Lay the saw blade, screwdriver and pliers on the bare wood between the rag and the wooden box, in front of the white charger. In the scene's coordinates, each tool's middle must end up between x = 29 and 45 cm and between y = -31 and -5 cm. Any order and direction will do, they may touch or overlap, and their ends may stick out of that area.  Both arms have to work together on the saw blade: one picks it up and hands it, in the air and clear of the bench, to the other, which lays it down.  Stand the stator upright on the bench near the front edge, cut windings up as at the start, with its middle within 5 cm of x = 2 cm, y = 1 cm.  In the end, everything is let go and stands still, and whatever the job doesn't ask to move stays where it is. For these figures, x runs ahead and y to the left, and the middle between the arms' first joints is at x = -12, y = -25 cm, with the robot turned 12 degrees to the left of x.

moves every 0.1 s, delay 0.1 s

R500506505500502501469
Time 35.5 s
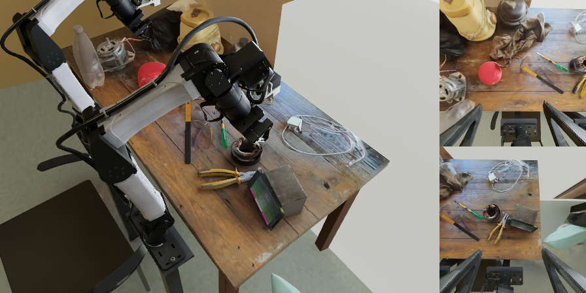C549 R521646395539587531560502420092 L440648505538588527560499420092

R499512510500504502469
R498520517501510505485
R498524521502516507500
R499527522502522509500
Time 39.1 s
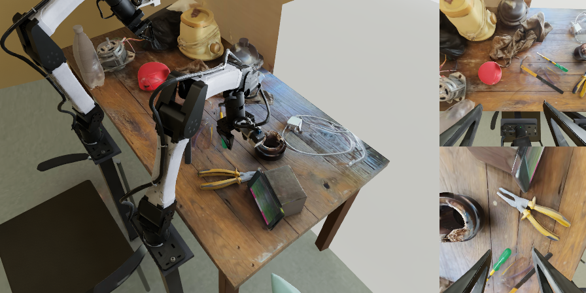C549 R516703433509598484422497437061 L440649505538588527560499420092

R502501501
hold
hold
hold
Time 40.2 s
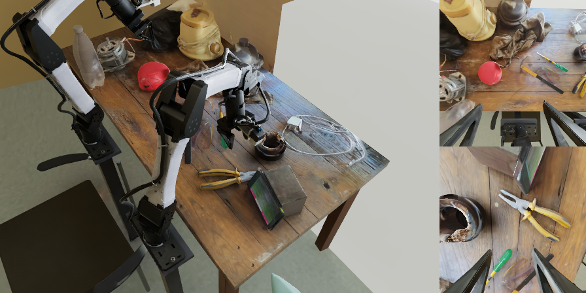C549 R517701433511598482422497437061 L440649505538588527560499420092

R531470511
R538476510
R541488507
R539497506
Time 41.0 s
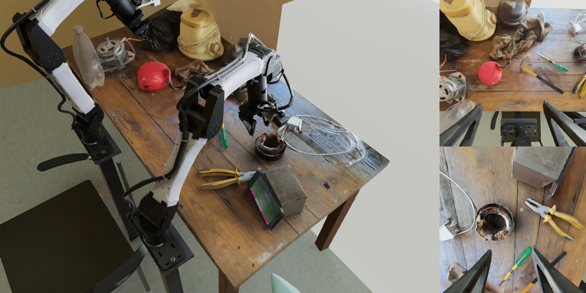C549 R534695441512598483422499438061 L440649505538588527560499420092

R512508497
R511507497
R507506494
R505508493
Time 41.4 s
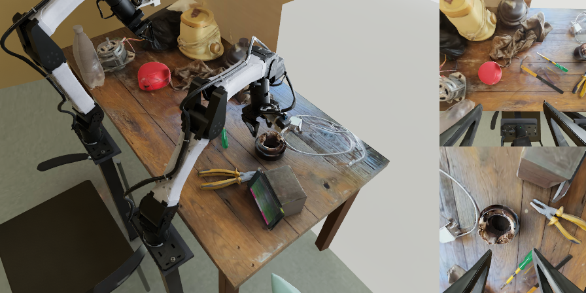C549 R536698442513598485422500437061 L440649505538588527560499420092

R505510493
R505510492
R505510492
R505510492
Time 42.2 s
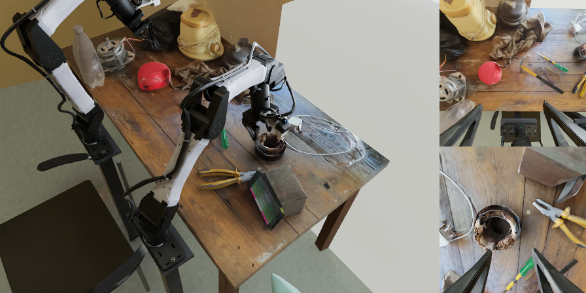C549 R536702442512598484422500437061 L440649505538588527560499420092

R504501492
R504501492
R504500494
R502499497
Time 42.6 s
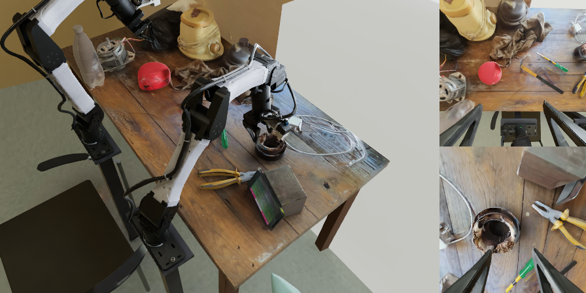C549 R537703440512598483422499437061 L440649505538588527560499420092

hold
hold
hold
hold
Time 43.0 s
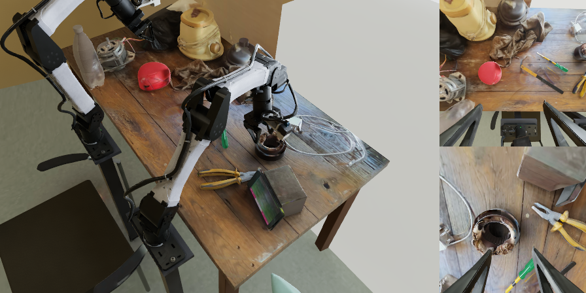C549 R537703440511598483422498437061 L440649505538588527560499420092

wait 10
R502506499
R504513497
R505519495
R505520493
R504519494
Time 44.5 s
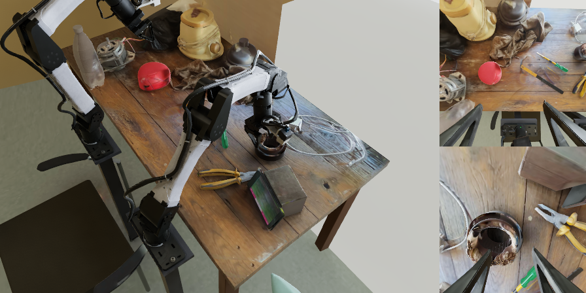C549 R539710439511598483422498438061 L440649505538588527560499420092

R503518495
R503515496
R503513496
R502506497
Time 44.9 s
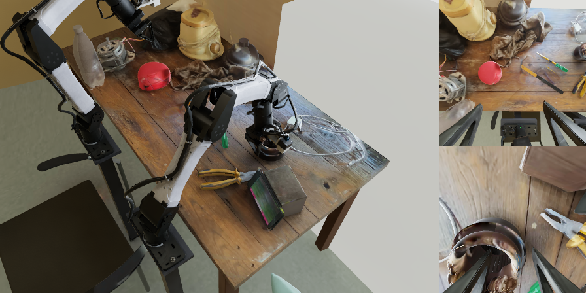C549 R540717438511598483422498438061 L440649505538588527560499420092

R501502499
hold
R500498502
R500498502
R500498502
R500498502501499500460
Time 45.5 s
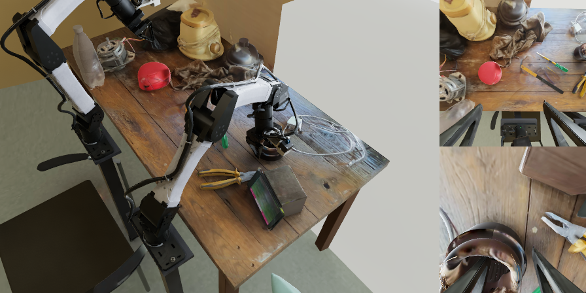C549 R540718437511598482422498438061 L440649505538588527560499420092

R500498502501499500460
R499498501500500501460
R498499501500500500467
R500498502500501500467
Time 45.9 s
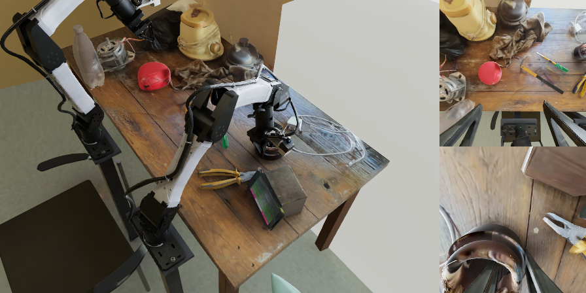C549 R541718437512598483422498437033 L440649505538588527560499420092

R500499501500501500467
R501490501
R501482501
R502471502
R507461506503501497490
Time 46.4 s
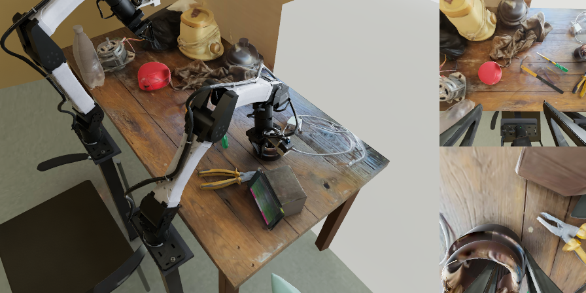C549 R538717435507598481423493437033 L440649505538588527560499420092

R512453510505501494490
R516447511505501491468
R516456511506500491468
R515469510505501491468
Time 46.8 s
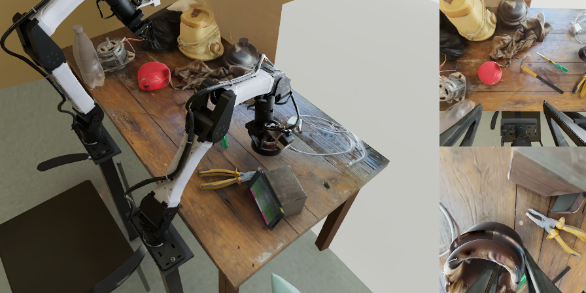C549 R537708435504598480423490437031 L440649505538588527560499420092

R513479507504501492490
R512481506504501493490
R512481506504501492490
R511480507504500492490
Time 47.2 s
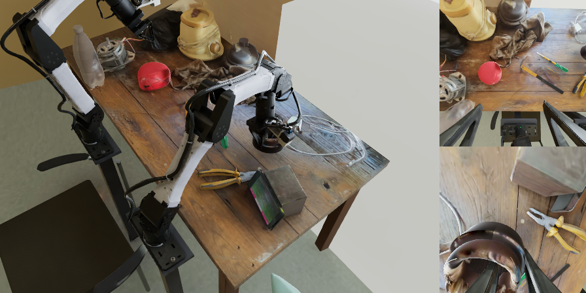C549 R538706436505598480423491437031 L440649505538588527560499420092

R511482505503501493490
R509484503502501494490
R507488501501501495490
R502493499
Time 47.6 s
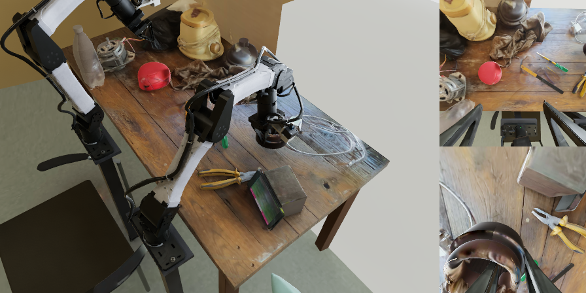C549 R540703437510598483422497437031 L440649505538588527560499420092

R501495499
R500495499
R500496500
R500496500
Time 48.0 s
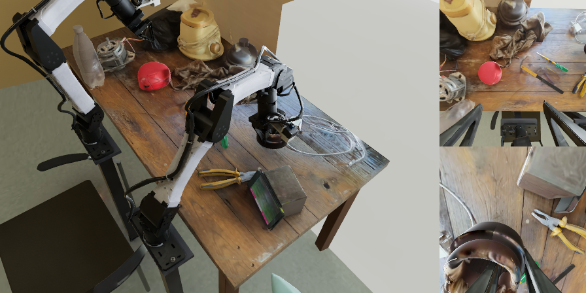C549 R541703437510598482422497438031 L440649505538588527560499420092

R492495503501498499490
R485495506501497500490
R471494510501493500490
R461494515501489500490
R454493518501484500490
R453493518501481501490
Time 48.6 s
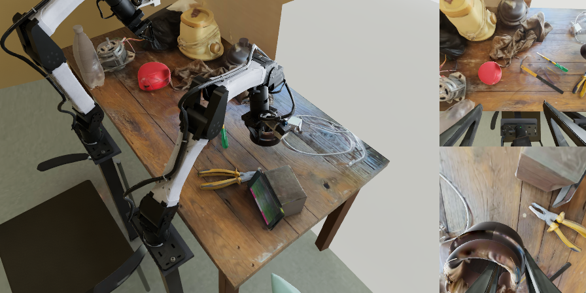C549 R534703440512598483426498433031 L440649505538588527560499420092

R455495516501477501490
R456496513500475501490
R456498513499473502490
R455498513499471502490
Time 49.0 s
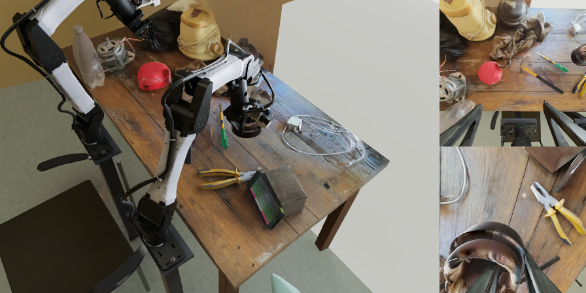C549 R520701447516598487443499418031 L440649505538588527560499420092

R455499514499470501490
R455499514499470501490
R455499513499470501490
R456500513499471501490
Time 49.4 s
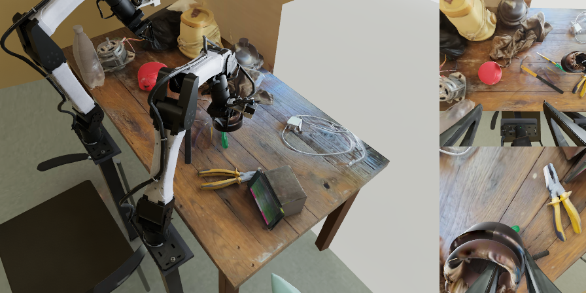C549 R504700453519598493472499404031 L440649505538588527560499420092

R457501513499471501490
R457502512499471501490
R456502513499470501490
R456502513499470502490
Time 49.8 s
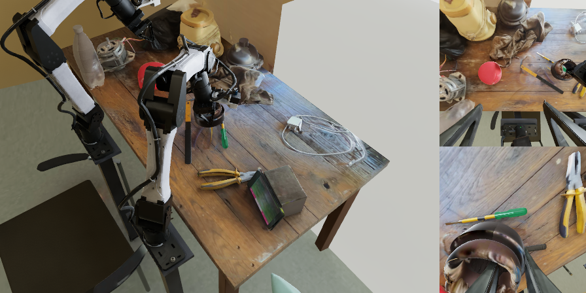C549 R493700458521598498496498400031 L440649505538588527560499420092

R455502513499470502490
R455503513500470502490
R455504513500470502490
R454504513499470502490
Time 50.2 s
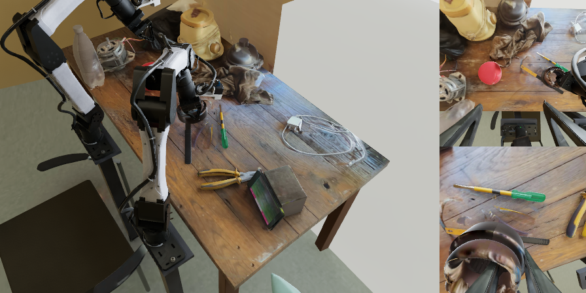C549 R478700464521598505528498404031 L440649505538588527560499420092

R453505513498470503490
R453507515499469503490
R453509519499469503490
R452511522500469504490
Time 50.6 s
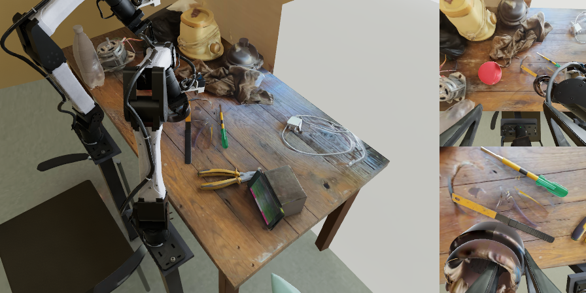C549 R465700467520598509554497416031 L440649505538588527560499420092

R451515522499470504490
R450522523498471505490
R450529521496475505490
R452532519496479505490
